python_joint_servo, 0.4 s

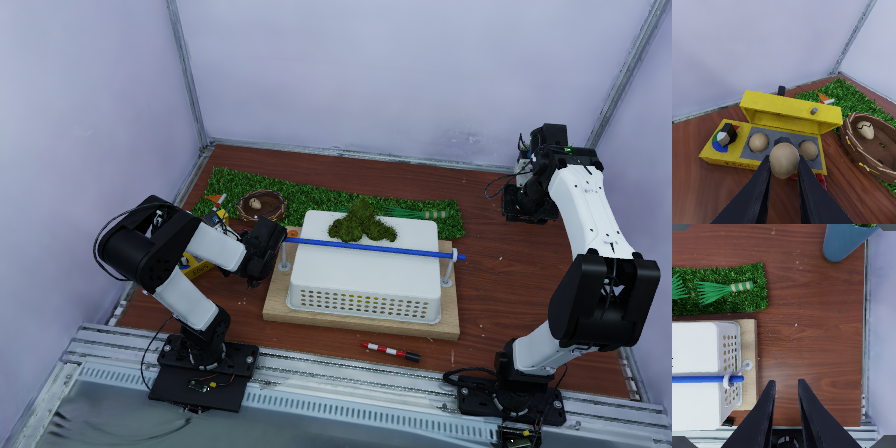R joints 2 74 76 -66 0 2, 292 -294 225, 43 0 -90, 0 -100 0, 26. L joints -24 75 16 1 -65 -64, 250 358 77, 58 73 -37, 81 -57 17, 27. Camera -440 -13 882, 70 9 -71, 15 -99 1
right.servo_j([0.036, 1.294, 1.327, -1.154, 0.001, 0.035])
right.gripper.move(0.026)
left.servo_j([-0.422, 1.301, 0.282, 0.021, -1.126, -1.115])
left.gripper.move(0.027)

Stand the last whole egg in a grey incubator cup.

left.servo_j([-0.392, 1.363, 0.240, 0.255, -1.146, -1.074])
left.gripper.move(0.021)
